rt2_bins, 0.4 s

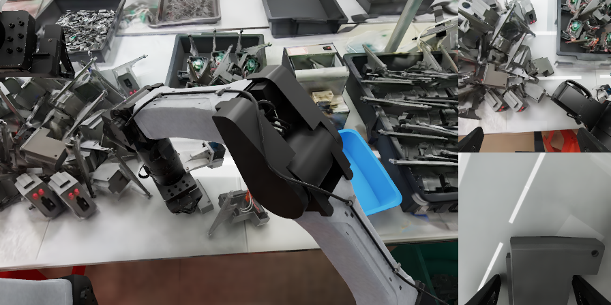R 259 112 15, 5 -13 -99, -85 -52 3, 76. L 270 278 316, 48 1 -88, 2 -100 1, 95. Camera -68 0 567, 63 2 -78, 2 -100 -1

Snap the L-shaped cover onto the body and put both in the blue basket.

0 128 128 128 128 129 128 61 128 128 128 128 128 128 0
